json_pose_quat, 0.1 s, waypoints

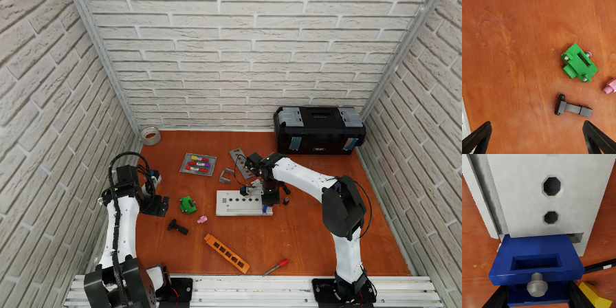R 314 -85 69, 5 -17 -98, 100 -2 6, 53. L 250 357 133, 36 -6 -93, -18 -98 0, 94. Camera -118 80 895, 62 0 -78, 0 -100 1
{"right": {"position": [0.314, -0.085, 0.069], "rotation": [0.080, 0.715, 0.694, -0.041], "gripper": 0.053}, "left": {"position": [0.250, 0.357, 0.133], "rotation": [0.015, 0.978, -0.089, 0.187], "gripper": 0.094}}

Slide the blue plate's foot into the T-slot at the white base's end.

{"right": {"position": [0.328, -0.085, 0.070], "rotation": [0.080, 0.715, 0.693, -0.041], "gripper": 0.050}, "left": {"position": [0.249, 0.357, 0.133]}}
